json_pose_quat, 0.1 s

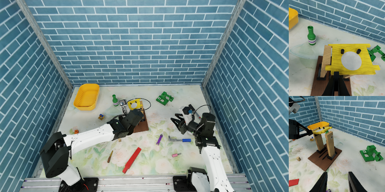R 286 -222 227, 68 68 -27, 70 -71 -2, 36. L 349 33 196, 88 2 -48, 16 -95 26, 8. Camera -126 -45 914, 64 -1 -77, -2 -100 0
{"right": {"position": [0.286, -0.222, 0.227], "rotation": [0.238, -0.739, -0.294, -0.558], "gripper": 0.036}, "left": {"position": [0.349, 0.033, 0.196], "rotation": [0.072, 0.849, 0.138, 0.504], "gripper": 0.008}}

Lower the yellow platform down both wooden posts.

{"right": {"rotation": [0.237, -0.738, -0.295, -0.558]}, "left": {"position": [0.350, 0.034, 0.191], "rotation": [0.070, 0.850, 0.139, 0.503], "gripper": 0.000}}
